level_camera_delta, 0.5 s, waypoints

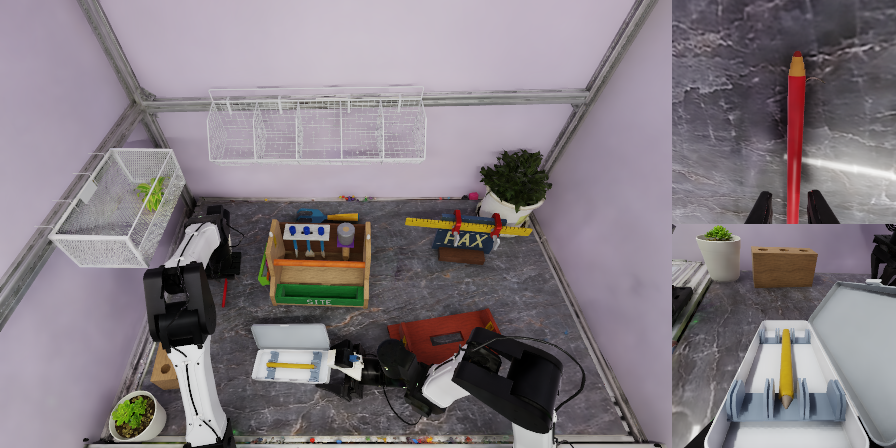R -41 813 241, -96 25 13, 12 -7 99, 67. L -332 847 499, -15 99 2, 98 15 10, 20. Camera 872, -1 77 64, 100 2 0

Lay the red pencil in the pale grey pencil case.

R500500500500501500483 L500509495496500500497
